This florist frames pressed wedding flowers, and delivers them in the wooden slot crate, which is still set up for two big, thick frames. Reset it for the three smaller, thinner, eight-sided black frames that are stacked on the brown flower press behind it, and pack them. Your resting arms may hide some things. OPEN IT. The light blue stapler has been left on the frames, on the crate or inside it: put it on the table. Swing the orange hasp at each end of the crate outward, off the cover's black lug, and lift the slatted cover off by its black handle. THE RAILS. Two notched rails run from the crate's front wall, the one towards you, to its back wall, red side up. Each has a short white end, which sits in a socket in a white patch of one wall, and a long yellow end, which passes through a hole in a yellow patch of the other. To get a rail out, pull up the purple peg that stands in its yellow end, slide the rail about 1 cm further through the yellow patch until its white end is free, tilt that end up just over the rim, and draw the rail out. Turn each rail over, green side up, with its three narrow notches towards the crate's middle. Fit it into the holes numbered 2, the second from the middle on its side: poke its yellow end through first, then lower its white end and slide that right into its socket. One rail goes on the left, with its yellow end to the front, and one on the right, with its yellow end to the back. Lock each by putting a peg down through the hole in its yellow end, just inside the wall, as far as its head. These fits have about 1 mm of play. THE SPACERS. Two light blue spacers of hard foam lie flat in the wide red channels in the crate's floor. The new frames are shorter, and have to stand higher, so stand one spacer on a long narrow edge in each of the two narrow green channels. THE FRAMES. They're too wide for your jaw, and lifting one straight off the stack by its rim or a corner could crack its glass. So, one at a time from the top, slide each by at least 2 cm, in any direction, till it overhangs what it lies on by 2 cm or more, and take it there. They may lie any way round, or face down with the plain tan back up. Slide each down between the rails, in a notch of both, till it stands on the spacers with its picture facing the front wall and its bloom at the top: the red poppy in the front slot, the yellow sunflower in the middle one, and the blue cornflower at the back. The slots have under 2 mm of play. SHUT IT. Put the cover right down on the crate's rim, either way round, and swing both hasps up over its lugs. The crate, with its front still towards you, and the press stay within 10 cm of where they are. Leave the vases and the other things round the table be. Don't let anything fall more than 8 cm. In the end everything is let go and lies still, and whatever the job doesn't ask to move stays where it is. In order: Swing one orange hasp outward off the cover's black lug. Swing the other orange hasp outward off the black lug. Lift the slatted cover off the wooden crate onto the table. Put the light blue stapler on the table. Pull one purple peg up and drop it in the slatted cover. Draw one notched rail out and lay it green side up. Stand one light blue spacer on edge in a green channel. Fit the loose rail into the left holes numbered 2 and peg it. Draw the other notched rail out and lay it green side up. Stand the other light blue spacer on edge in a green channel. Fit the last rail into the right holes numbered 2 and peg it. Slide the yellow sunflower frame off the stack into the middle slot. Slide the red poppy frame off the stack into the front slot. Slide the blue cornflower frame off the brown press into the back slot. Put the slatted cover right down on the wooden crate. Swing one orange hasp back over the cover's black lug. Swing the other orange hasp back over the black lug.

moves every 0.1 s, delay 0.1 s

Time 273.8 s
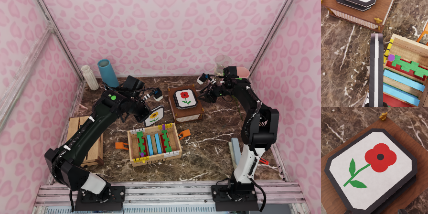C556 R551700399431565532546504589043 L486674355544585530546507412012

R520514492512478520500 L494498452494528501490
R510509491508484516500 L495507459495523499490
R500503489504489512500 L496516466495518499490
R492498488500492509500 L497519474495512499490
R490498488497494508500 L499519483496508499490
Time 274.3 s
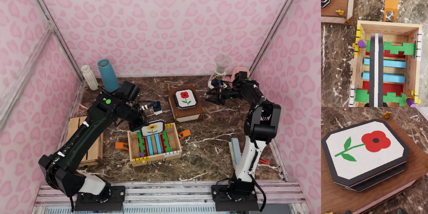C556 R560705401419551528529493595043 L483678342548587512519503402012

R491500489496496507500 L500516490498504498490
R492502490494497507500 L501514493499503498490
R493504491494498505500 L501510495499502497490
R495506493494499504500 L502508496500501497490
R497505495496499502500 L502508495499501497490
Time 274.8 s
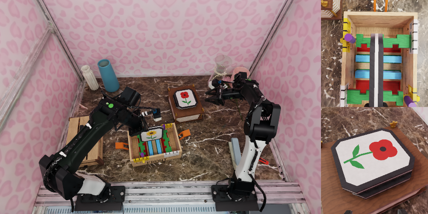C556 R558704399416547525527496596043 L483683340548587509515502401012

R498503497 L502508494
R499502498 L502507495
L502506494
L501503494
L501501494
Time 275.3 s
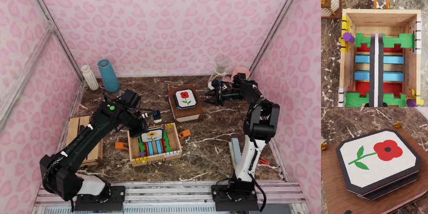C556 R557704398415546523526499597043 L483687340548587509515502401012

L501500494
L501500493
L501501493
L501500493
L501500494
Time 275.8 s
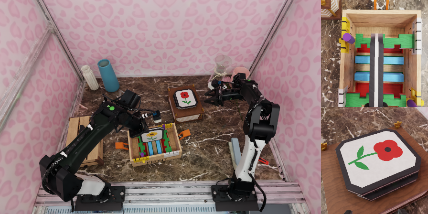C556 R557704398415546523526499597043 L483687340549587509515502401012

L501500496
L500501497
L500501498
hold
hold
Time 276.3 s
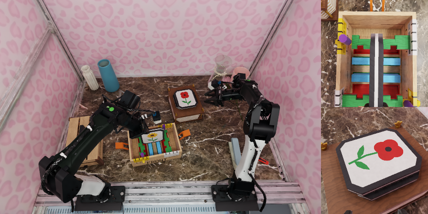C556 R557704398415547523526499597043 L483687339550586508514501401012

hold
L500504500499500501490
L500507501498500502490
L501510502497500503490
L501512503496500503490
L502516503495500504490
L502517504494500504490
L501513503496500503490
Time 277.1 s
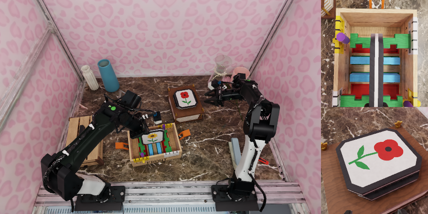C556 R557704398415547523526499597043 L483689339549587506514498401012

L501509502497500502490
L501510500499500501490
L501514499500500500490
L501513499
L499513498501500501490
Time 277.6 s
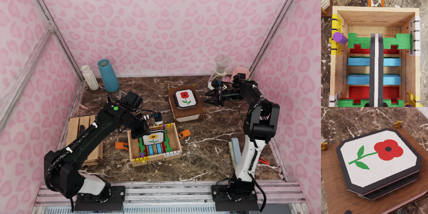C556 R557704398415547523526499597043 L484692340549587504514497401012

L499511498
L499510498502500501490
L499510498502500500490
L499510498503500500490
L499510499
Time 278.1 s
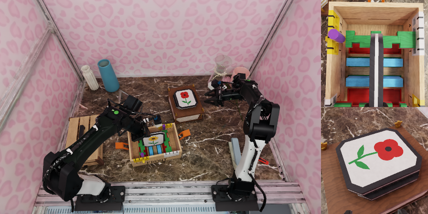C556 R557704398415547523526499597043 L484697339550586506514499401012

L500507499
L500505500
L500503500
L500502500
L500502500
L500502500
L500502500
L500502500
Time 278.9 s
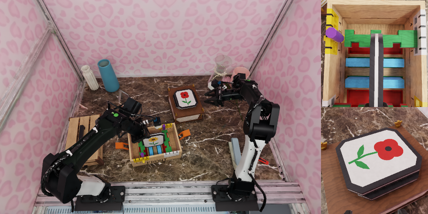C556 R557705398415547523526499597043 L484698339551586507514500401012

L500502501
L499502501
L499502501
L499502501
L499502501
L499502501
L499502501
L499502501
L499502501
L499502501
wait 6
L500501500500500500515
L500501500500500500515
L500501500500500500512
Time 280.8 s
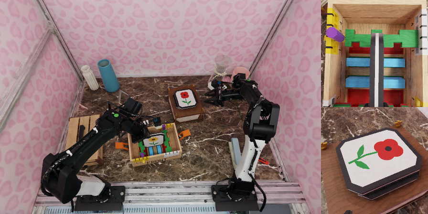C556 R557705398415547523526499597043 L484698339549587508515501401019

L502497499
L502495499
L502495499
R501499507496506503491 L497482499
R502498513491511506491 L492467499
R502497513492510505494 L492467499
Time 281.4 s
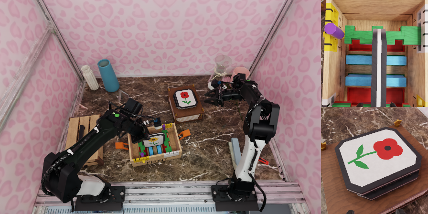C556 R557706398415547524529503596034 L483697339548587508514501401026

R502492517491512508500 L496470508501498497480
R503490519489514510500 L501478512501497496480
R503490519488514512500 L509486524502494494492
R502489518489513513500 L515494534502492493500
R502488516490512513500 L520500540503490491500
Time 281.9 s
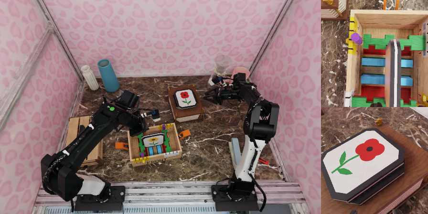C556 R558706403416545530542518589034 L483690345550585513518505402002

R502489512494508510500 L517497532503492492500
R502488512494508510500 L518493535506491490500
R502486512494508511500 L520492540507491489500
R502487512493509512500 L523495547507489488500
R502487510496506510500 L518495538506491490500
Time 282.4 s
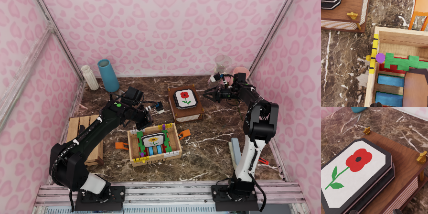C556 R557706406416541535550534580034 L489693357554581521527506404002

R502485510496506510500 L518493539507491489500
R503483510496506511500 L519491543508490488500
R503485510494507513500 L521495549508489487500
R502486508496505510500 L516495540506491489500
R503484509497505510500 L517492541507490488500
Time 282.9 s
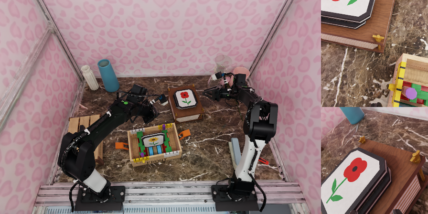C556 R557705408415537538552548570034 L496697369559575530537508407002

R504483509496505511500 L518490545509489486500
R504484508494506513500 L521493551509488484500
R504484508493506514500 L521496554509487483500
R505483508492506514500 L521495555510487481500
R506481508494505513500 L518491551510487482500
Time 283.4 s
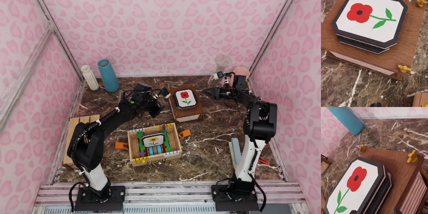C556 R556705410414532540551563559034 L503700383565565540548507413002

R506481507493505515500 L517494550511487481500
R506483506491505517500 L516500549511487480500
R506484505494504513500 L511498539509490483500
R506482505494503513500 L508511526506493488500
R506482504494503513500 L506518517505495492500
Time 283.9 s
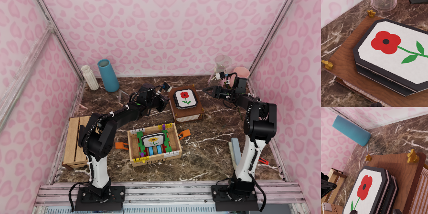C556 R556702411412523542542580543034 L510705398570548553559503420002

R506484502494503512500 L506521513505496494500
R506485500491502513500 L509519510503497496500
R506483499490502515500 L513509509503498496500
R506483497488501516500 L511498509504498496500
R505484495487501517500 L510493507504499496500
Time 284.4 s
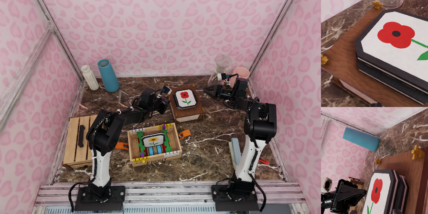C556 R555701410411517542530591527034 L511714400569546555561502421002

R505483493486500517500 L507491508504498497500
R505483491486499517500 L505491508504498497500
R505490491487498515500 L505492507503498498500
R505498491488498513500 L505492507503499498500
R505507495493499509500 L504494506502499498500
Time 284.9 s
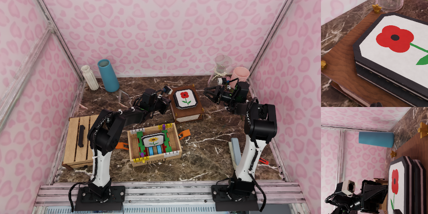C556 R555698405408507539509600502034 L513713401570544557562503422002

R505513497497499505500 L503495504
R505513500 L501498502
R506509501503500501500
R506507501504501500500
R506508501504501500500
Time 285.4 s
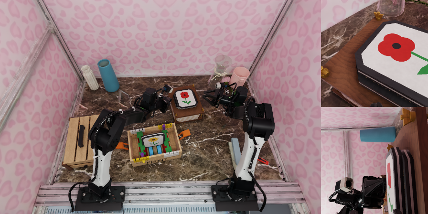C556 R555703404407505537504600495034 L514712402570542558563503422002

R506508501504501500500
R506509501504501500500
R506509501504501500500
R506506501504501500500
R506502501504501499500
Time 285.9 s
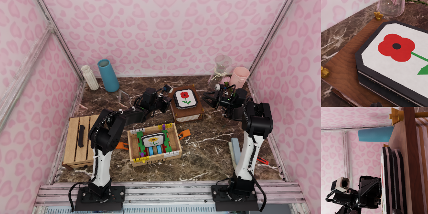C556 R555706404407505537503600494034 L514712402570542558563503422002

R506500501504501499500
R506500501505501499500
R506500501505501499500
R506500501505501499500
R505500501504501499500
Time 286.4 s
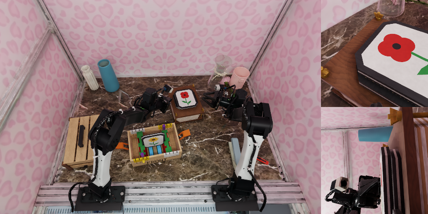C556 R555706404407504537503600495034 L514712402570542558563503422002

R503501501
hold
hold
hold
hold
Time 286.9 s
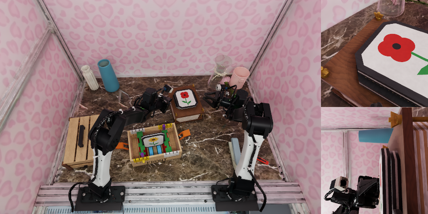C556 R556706404407504538503600498034 L514712402570542558563503422002

hold
R499504500 L500501499
R499509501 L500502498
R497511500 L500503497500501500500
R496511500500501500500 L500504496
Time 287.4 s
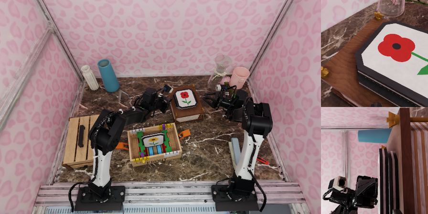C556 R556709404407504538503600497034 L514712402570542558563503422002

R493505500 L503504497
R492502500 L506504497
R494500501 L508504498
R494500501 L510501499
R494501501 L510498502
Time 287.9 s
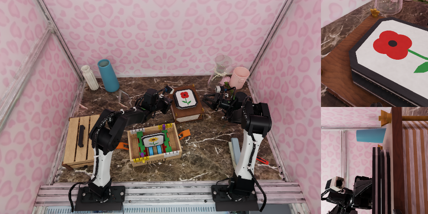C556 R556710404408504538504600499034 L515714401570543556562503421002

R494501501 L509496503
R495501501 L508498503
R495501501 L508500503
R496500501 L509501503
R498500501 L510502502
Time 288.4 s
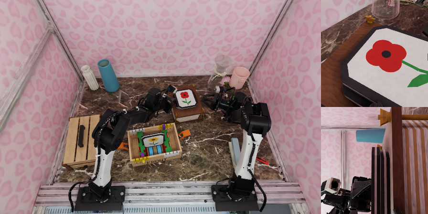C556 R555710404408504538504600499034 L520712403571541557561504421002

L511503501
L511505500
L511506500
L511507500
L511508500
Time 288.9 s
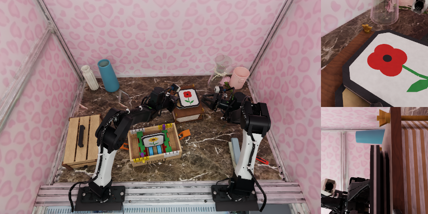C556 R555710404408504539504600498034 L524711404571540558562504421002

L511508499
L507508498497500501500
L507508498497500501500
L507508498497500501500
L507508498
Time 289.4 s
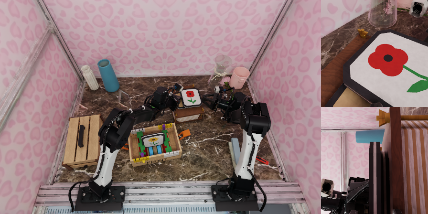C556 R555710404408504539504600498034 L527711405571540558562504421002

L508508498497500501500
L508508498
L508508498
L505508497
L503508497497500502500
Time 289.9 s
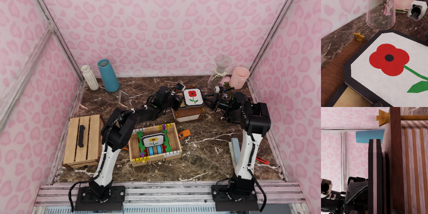C556 R555710404408504539504600498034 L530712406571540558561504421002

L501507497
L501507497
L500507497
L500507497
L501506497
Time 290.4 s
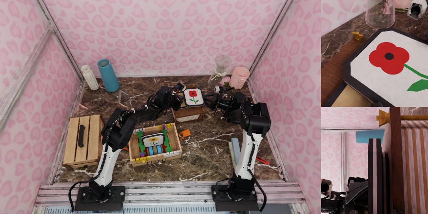C556 R555710404408504539504600498034 L531712405571541557561504421002

L500505498
L500504499
L500502499
L500502499
L500502499
L500502499
L500502499
L500502499
L500502499
L500502499
L500502499
L500502499
L500502499
L500502499
hold
L500502499
L500502499
hold
R500499500500500500466 L500502500
R500499500500500500466
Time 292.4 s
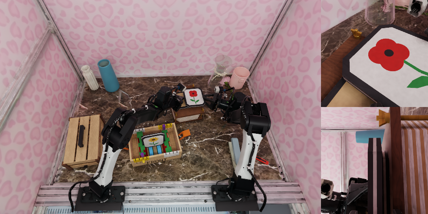C556 R555710404408504539504600498012 L531713405571542557561503421002

R500500500500500500487
R500500500499500500488 L500502499
R500500500499500500488 L500502499
R502493501 L487495495
R504487501 L474489491
R505484501 L469487489
R505470501 L462481486
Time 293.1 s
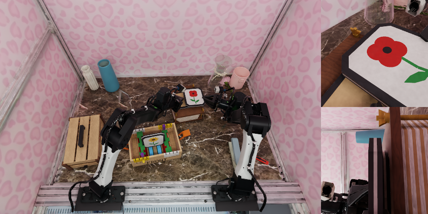C556 R555710404408505539503600496012 L529713403571542556561503421002

R505456501 L457474489
R506452501504500500490 L459471491
R500448499508500498490 L462465492504500500500
R494450496510499497490 L465459492507502500500
R492456496510499497490 L471456493508503499500
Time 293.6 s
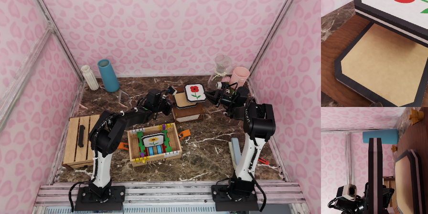C556 R555697403408505539504600497012 L515712396569549553561499421002

R485458491515499495490 L474450492510506501540
R475463486518499493490 L477449490510509503540
R474470485517499493490 L480456489509510504522
R471469481521499492490 L480455485509514506500
R471468480524500491490 L481452481510518508500
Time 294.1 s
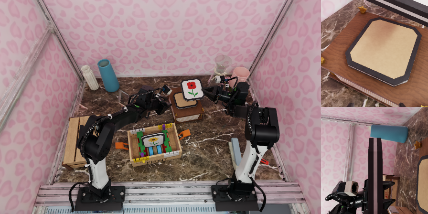C556 R547685398407504537510599514012 L508704391571553547553505415043

R470468476526501490490 L481445477511521508500
R470467474528500490490 L481439474513522507500
R479473481523501492490 L484447477512518504500
R482477481522501492490 L483452473510519504500
R482480480521502492490 L481456470509520504500
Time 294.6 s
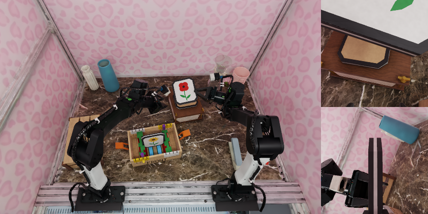C556 R536677389407504536519590540012 L503693382574559533531513406043

R483482480519501493490 L482457473509518502500
R482479478521501493490 L481453469510518500500
R483480478522501493490 L481451465511519499500
R485482478520501494490 L482452465510519498500
R485482477521501494490 L481450463511519496500
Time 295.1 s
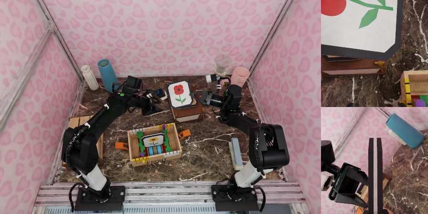C556 R529672379407504536526578557012 L498685371576563518509517402043

R486483477521501494490 L481452460510519495500
R486484476521501494490 L481454457510519495500
R487484476521501493490 L482453455510518494500
R488485476521501493490 L483453454510518493500
R489486476521501494490 L482455453510517492500
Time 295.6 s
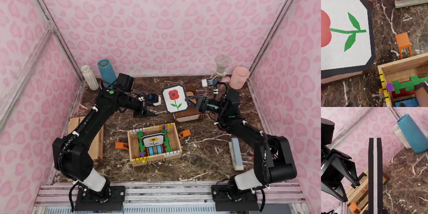C556 R524669371407503536530563572012 L493675359579561506490521403043

R490489475521501494490 L483455453510516490500
R491491475521501494490 L483457452510515490500
R492490475521501494490 L484457452510515489500
R492490471524501493490 L493463455510513489500
R491490467526501492490 L501470457509512489500
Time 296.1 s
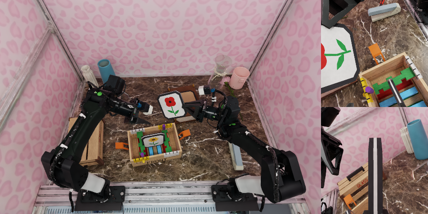C556 R519667359406502535533540586012 L488664343583556493473528408043

R492493464528501492490 L503477468507508490500
R493494464529501492490 L502484478505506492500
R496498466529502492490 L499488489503503494500
R497500468529502492490 L498489492503502495500
R499499481521503494490 L498489492503501495500
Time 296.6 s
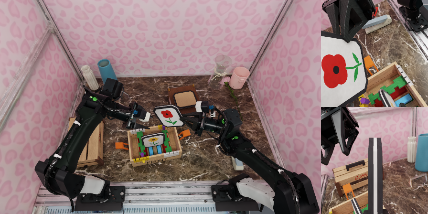C556 R516666343406500533533507594012 L489661337584553491469533411043

R499500484520503494490 L498489493503501495500
R500501486518503495490 L498490493503501496500
R500502483518502495490 L499491496503501497500
R501499488514501497490 L499496498
R501497492513501497490
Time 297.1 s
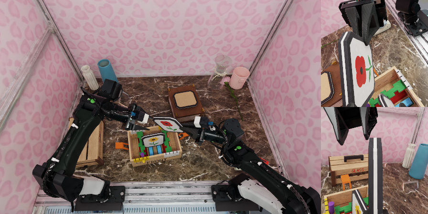C556 R516668336406500533532485593012 L489658335586549490469536412043

R500499493511501498490
R500499491511501498490
R500499490510501498490
R501497492510501499490
R501497492510501499490
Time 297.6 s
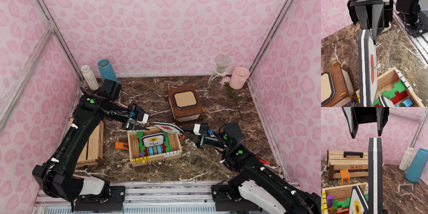C556 R516669332405500533532474591012 L489658335587549490469537412043

R500498493509501499490
R500496495507501499490
R500495498505501500490
R500495501504501501490
R500495501503501501490
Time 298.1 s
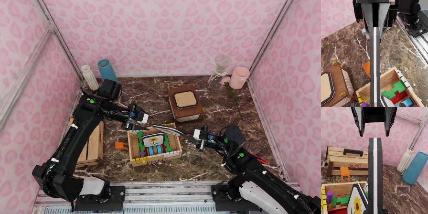C556 R517670331406500533531468590012 L489658335587549490469537412043

R500494501
R500493501503501501490
R500493500
R500493500
R500493500
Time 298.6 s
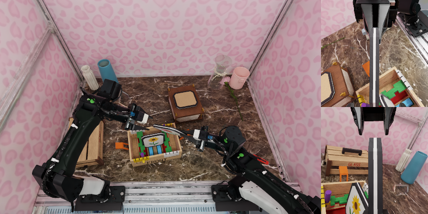C556 R517670331406500534532467589012 L489658335587549490469536412043

R500493500
R500493499
R500494499
R500494500
R500495500
R500496501
R500497501
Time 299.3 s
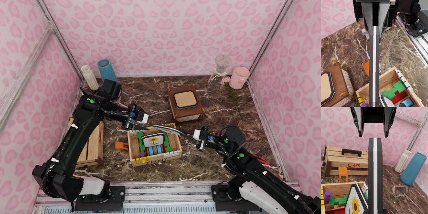C556 R517669331406499534532466589012 L489658335587549490469537412043

hold
hold
hold
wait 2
L509504500
L516508500
